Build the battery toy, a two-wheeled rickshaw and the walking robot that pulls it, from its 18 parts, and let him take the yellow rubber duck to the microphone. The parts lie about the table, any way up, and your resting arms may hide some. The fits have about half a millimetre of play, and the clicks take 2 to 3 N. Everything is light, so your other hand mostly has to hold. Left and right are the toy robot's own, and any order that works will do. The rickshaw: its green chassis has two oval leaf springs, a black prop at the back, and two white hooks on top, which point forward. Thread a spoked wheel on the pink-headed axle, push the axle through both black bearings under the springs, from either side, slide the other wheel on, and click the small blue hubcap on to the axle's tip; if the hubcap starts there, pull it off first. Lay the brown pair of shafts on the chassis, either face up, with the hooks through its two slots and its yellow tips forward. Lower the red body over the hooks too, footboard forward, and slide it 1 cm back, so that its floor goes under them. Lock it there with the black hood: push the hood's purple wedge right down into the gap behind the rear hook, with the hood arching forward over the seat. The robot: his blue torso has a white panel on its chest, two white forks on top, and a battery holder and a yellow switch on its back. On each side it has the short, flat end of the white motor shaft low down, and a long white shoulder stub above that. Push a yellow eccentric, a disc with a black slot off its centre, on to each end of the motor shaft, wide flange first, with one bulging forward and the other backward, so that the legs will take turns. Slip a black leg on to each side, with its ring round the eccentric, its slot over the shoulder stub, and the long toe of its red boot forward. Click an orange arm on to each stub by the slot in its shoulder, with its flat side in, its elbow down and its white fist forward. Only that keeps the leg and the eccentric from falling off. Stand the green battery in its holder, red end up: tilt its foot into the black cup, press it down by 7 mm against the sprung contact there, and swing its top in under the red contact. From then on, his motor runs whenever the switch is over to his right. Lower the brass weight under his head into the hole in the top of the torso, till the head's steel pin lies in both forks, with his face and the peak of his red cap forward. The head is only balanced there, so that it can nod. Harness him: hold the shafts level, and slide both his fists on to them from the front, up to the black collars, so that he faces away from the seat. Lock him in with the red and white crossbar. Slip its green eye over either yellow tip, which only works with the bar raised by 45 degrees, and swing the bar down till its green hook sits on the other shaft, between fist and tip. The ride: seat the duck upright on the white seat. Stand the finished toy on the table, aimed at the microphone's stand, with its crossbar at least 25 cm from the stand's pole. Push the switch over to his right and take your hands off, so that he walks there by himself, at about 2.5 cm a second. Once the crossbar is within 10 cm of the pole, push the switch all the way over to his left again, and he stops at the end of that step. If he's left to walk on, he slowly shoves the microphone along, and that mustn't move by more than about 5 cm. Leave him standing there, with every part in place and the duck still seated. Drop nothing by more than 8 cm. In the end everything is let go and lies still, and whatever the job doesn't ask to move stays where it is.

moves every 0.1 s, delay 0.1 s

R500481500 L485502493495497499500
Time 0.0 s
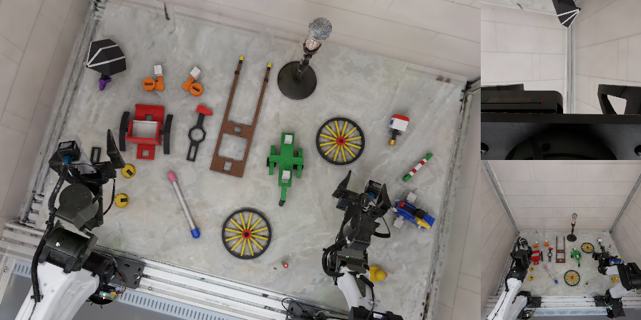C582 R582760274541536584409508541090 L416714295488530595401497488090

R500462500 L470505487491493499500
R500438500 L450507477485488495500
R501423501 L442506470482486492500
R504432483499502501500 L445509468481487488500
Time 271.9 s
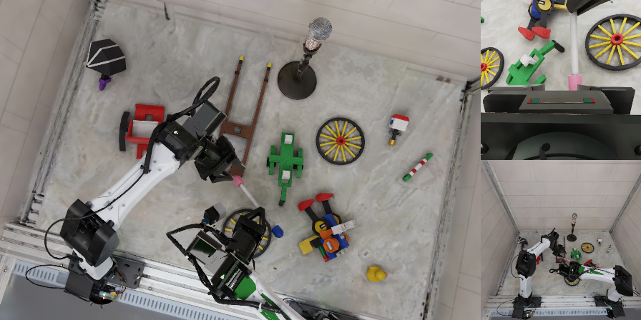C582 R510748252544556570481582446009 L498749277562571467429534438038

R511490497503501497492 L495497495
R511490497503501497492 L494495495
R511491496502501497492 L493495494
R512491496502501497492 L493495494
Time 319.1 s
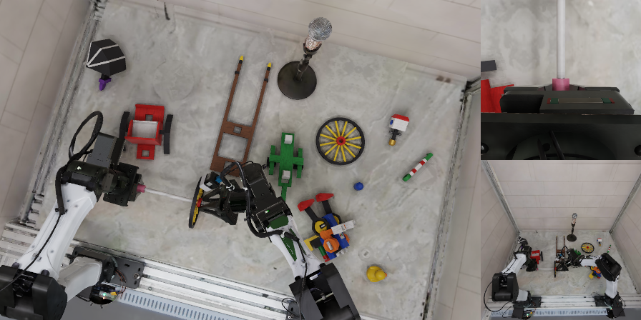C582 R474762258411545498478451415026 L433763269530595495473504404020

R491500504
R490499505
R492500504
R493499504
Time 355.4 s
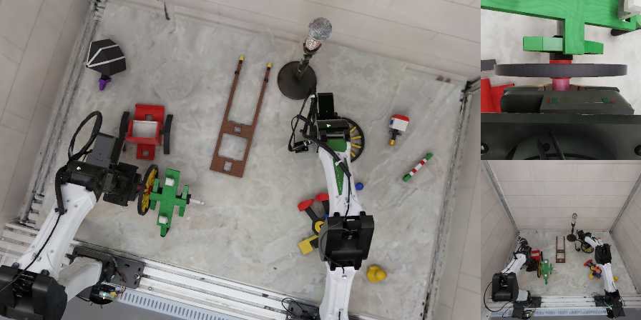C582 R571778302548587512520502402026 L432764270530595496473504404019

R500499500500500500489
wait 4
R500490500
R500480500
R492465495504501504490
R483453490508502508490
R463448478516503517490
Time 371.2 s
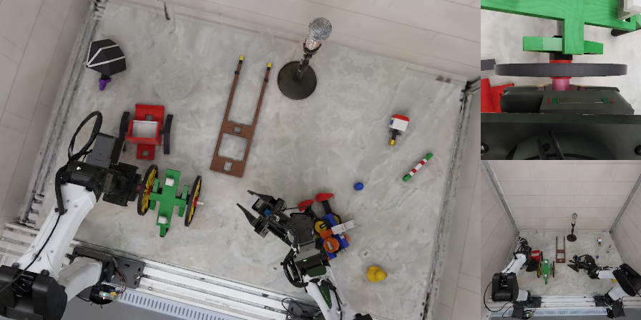C582 R503755260427534559435493425040 L432764269530595495473504404019

R542512490458526510500
R541506492461527511500
R541503492462527511500
R541503491463528512500
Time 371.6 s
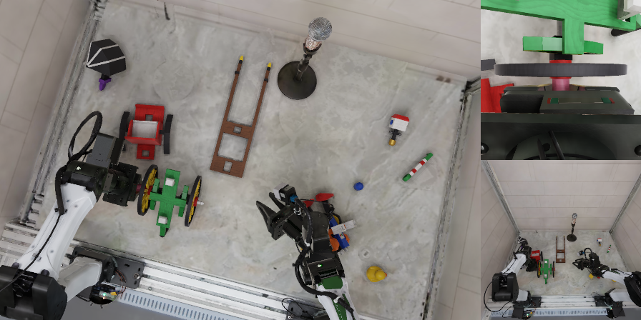C582 R516755261440550562420462453040 L432764269530595495473504404019

R540503490464528512500
R539503488465529513500
R538501488466529513500
R538499488468530514500
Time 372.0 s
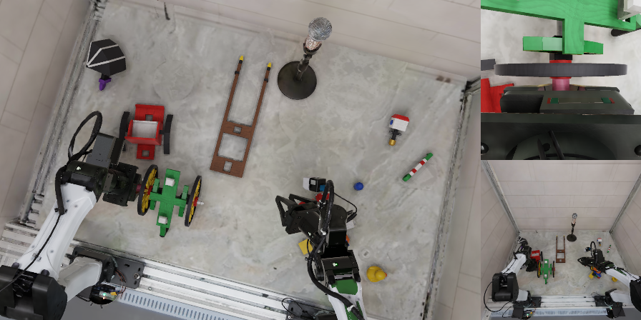C582 R529753262452564560417444494040 L432764269530595495473504404019

R538498488469531514500
R537498487469531514500
R536499487469532514500
R536501487469532514500
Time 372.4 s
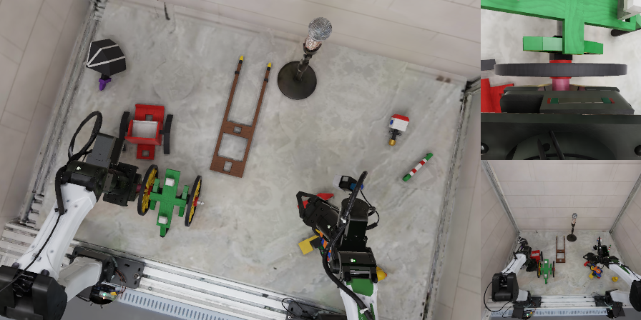C582 R543750263463574556430438536040 L432764269530595495473504404019

R536503485469533514500
R536502485470533514500
R535501485470533514500
R534501485471534513500
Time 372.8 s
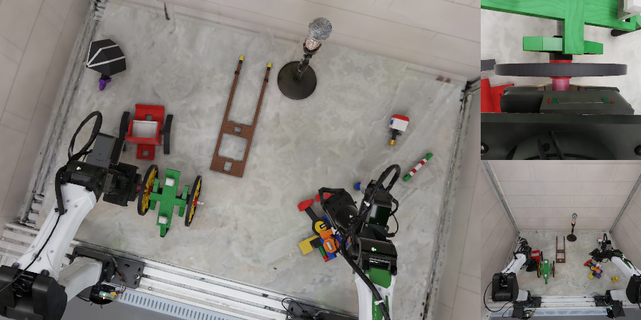C582 R556749264471583547456445571040 L432764269530595495473504404019

R533502485471534513500
R533507486472535513500
R534512489472536513500
R536523494472536512500
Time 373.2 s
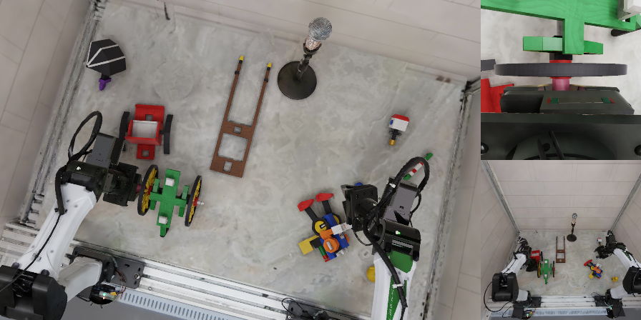C582 R569748265476590536491461592040 L432764269530595495473504404019

R536530499472536512500
R535536503474535511500
R534538505476534510500
R525535503480528507500
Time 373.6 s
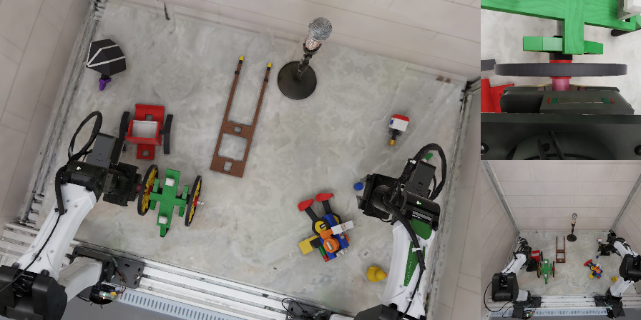C582 R582758269477595522528485595040 L432764269530595495473504404019

R518533501483523506500
R506527496488515504500
R500523494492509503500
R498514492495505502500
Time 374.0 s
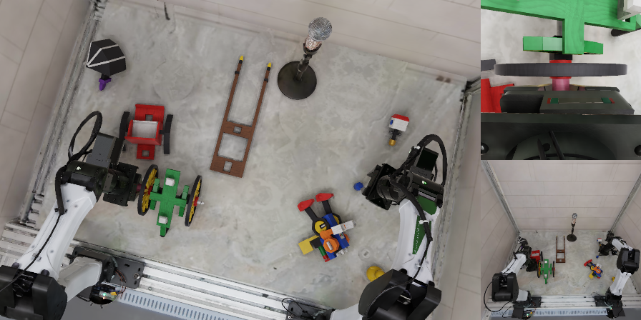C582 R588769273477596515548498588040 L432764269530595496473504404019

R497510490495502503500
R496509487495501503500
R495509486494500503500
R495508486494500503500
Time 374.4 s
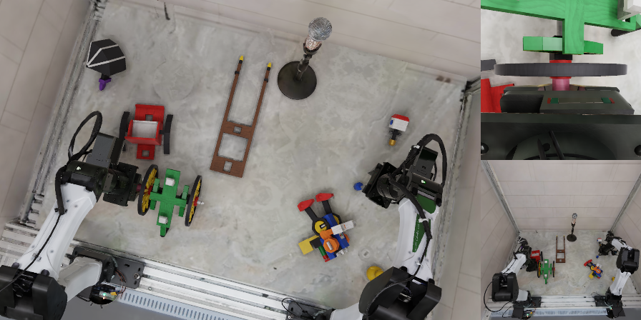C582 R589770274478596516551497586040 L432764269530595496473504404019

R495508485494500503500
R495508485494500503500
R495508485494500503500
R495508485494500503500
R495508485494500503500
R495507487495500503500
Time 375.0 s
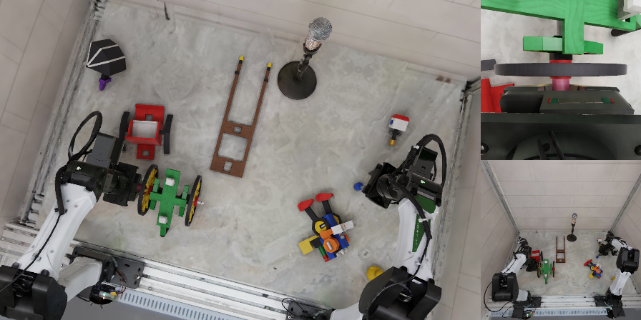C582 R589770273478596516551498586040 L432764269530595496473504404019

R496505490496500503500
R497503493497500502500
R498501496
R498501496
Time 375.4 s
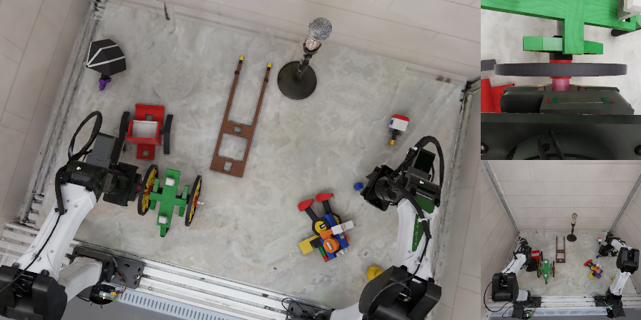C582 R588771272477596513551501586040 L432764270530595496473504404019

R498501496
R498501497
R499501497
R499501497
R499501497
R499501497
R498501497
R499501498
hold
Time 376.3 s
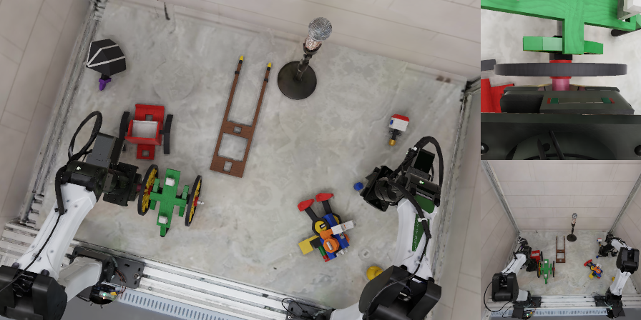C582 R587772271476596512551502586040 L432764270530595496473504404019

hold
hold
hold
hold
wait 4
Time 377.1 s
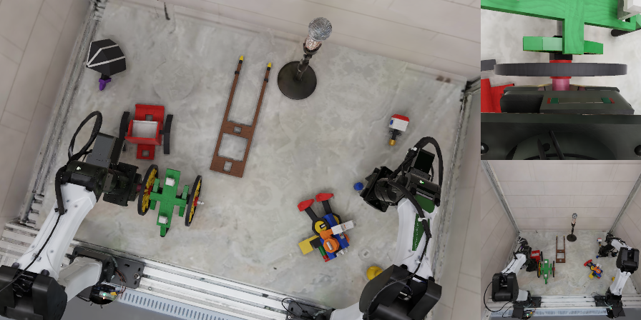C582 R587772270476596511551503586040 L432764270530595496473504404019

hold
R499506502
R497511503
R497515503
R496513503
R497512502
R497510503
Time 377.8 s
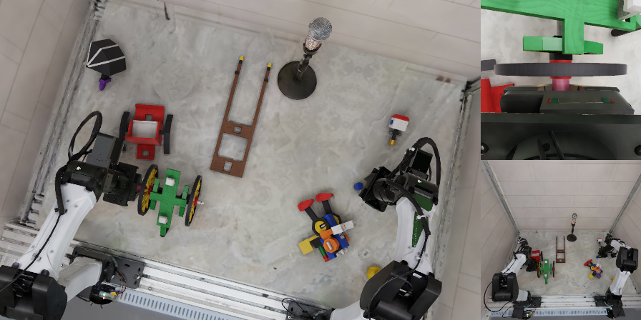C582 R588775271476596510551504586040 L432764270530595496473504404019

R496510503
R495511503
R495512503
R494512503
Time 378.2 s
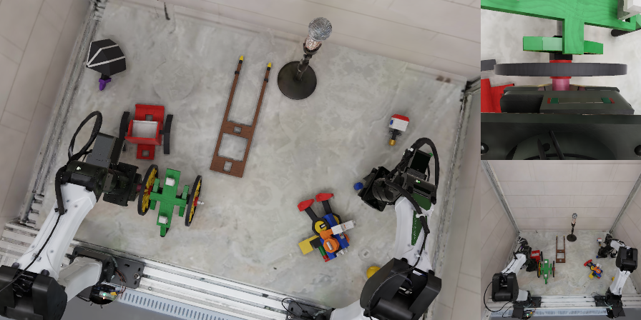C582 R588777271476596511552503586040 L432764270530595496473504404019

R495509502
R495506502
R496503502
R495503502
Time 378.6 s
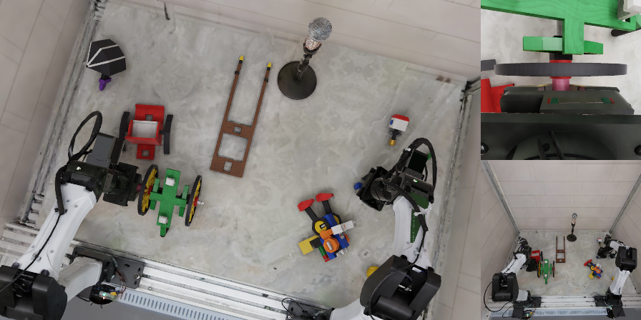C582 R587779271476596511552503586040 L432764270530595496473504404019

R495503501
R495503501
R495503501
R495503501
R495503501
R496502500
R498502500
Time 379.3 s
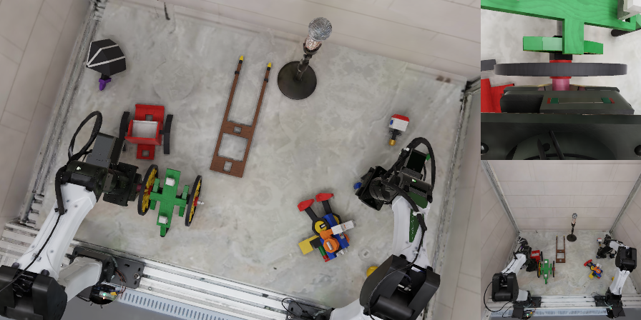C582 R587779272476596511551503586040 L432764270530595496473504404019

R498502500
R498502500
R498502500
R498502500
R498502500
R498502500
R498502500
R498501500
hold
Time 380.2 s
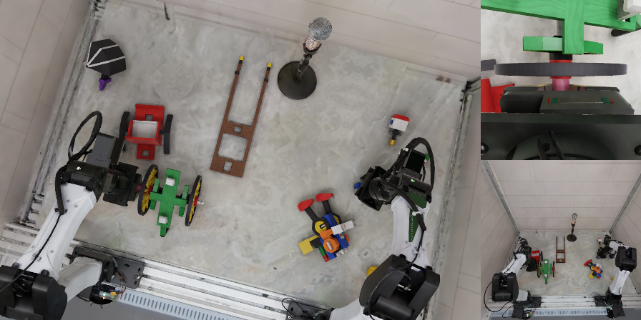C582 R586780272476596511551503586040 L432764270530595496473504404019

hold
hold
R499500500500500500470
R499500500500500500470
R500500500500500500484
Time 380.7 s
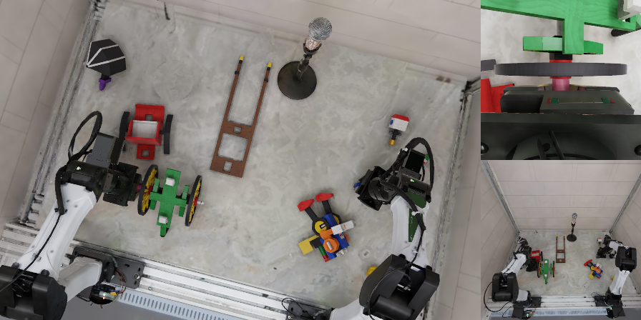C582 R586780272476596511551503586024 L432764270530595496473504404019

R500500500500500500490
R500500500500500500490
R500500500500500500490
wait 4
R500491500
R500481500
R496465497502496500490
R492449496505493499490
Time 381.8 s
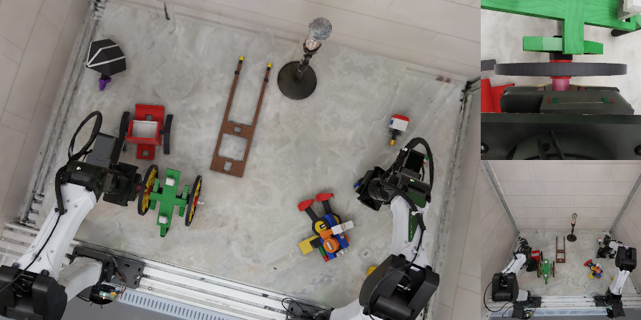C582 R586780271475596510551504586021 L432764270530595496473504404019

R482438489513482497490
R472433484520473495490
R465439479523466494490
R462450477523463494490
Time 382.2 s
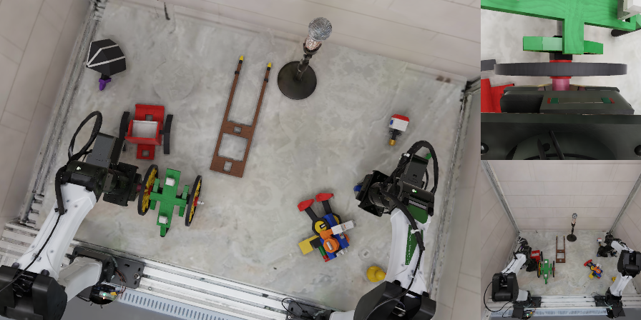C582 R580765267476596517538493592021 L432764270530595496473504404019

R463464484523462494490
R465474489524461493490
R466482496525461492490
R467487502528461491490
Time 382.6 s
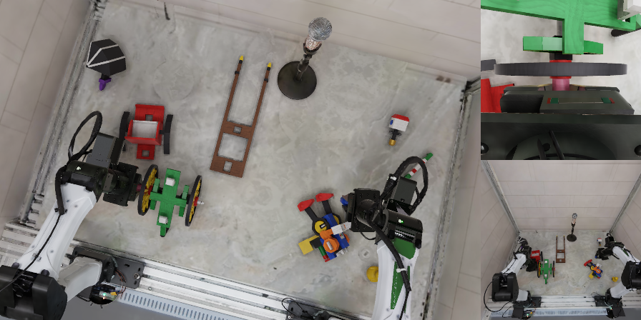C582 R568756260473593525503475597021 L432764270530595496473504404019

R468489507530462490490
R469490510531462489490
R470489512533462489490
R470488514534463489490
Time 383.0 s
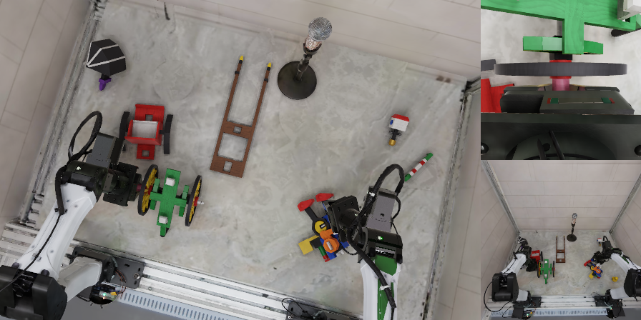C582 R556757257468589532467458585021 L432764270530595496473504404019

R470487514535463489490
R469486515536463489490
R468485515537464489490
R468485515538464489490
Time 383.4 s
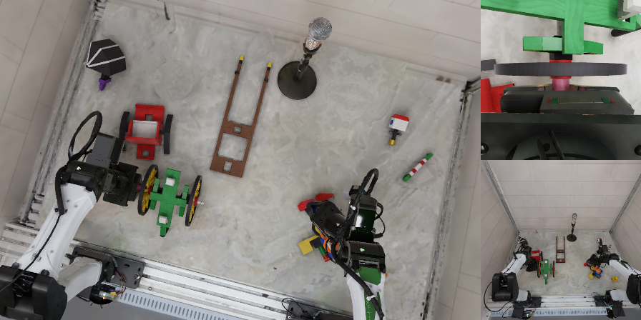C582 R546759257462583540438445556021 L432764270530595496473504404019

R467484515539465489490
R467482516540465489490
R466481516541466489490
R466480516542466489490
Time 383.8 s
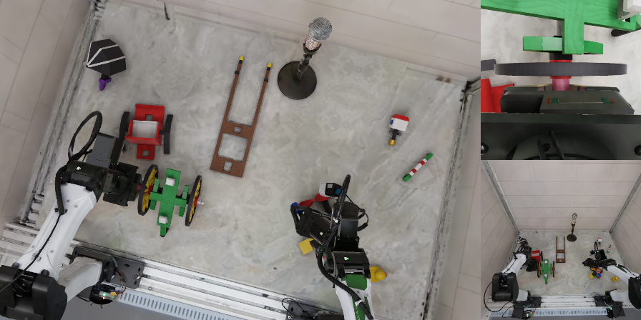C582 R535762255455576546421442518021 L432764270530595496473504404019

R465479515543467490490
R465479515544467490490
R464479515544468491490
R464480515544468491490
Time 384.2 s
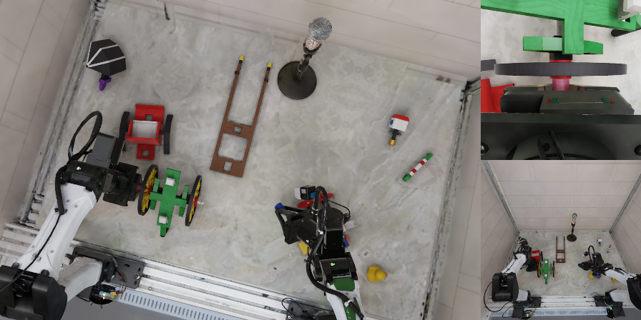C582 R525763254445566551417451475021 L432764270530595496473504404019

R464481513544469492490
R463480512546469492490
R463479511547470493490
R462478511548470493490
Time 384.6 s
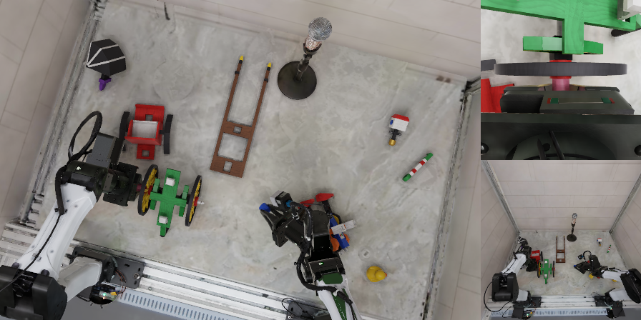C582 R515766254435556552426471439021 L432764270530595496473504404019

R462477511548471494490
R462476510549472495490
R462476508550473496490
R462476506550473497490
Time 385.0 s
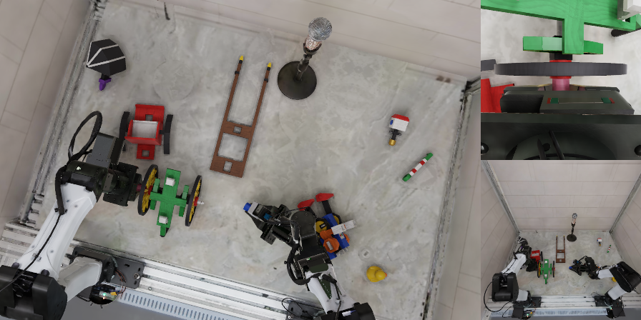C582 R504769254425545549446501416021 L432764270530595496473504404019

R464476505549475498490
R465474506548477500490
R466471509543481502490
R465469511538484503490
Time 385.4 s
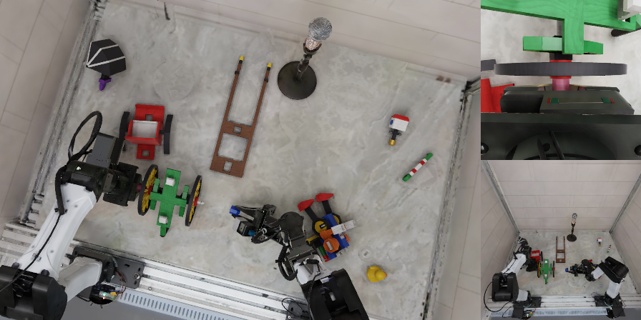C582 R495772252416534542468532411021 L432764270530595496473504404019

R468469512529489503490
R472472512521493504490
R482477510515497504490
R491482509511499503490
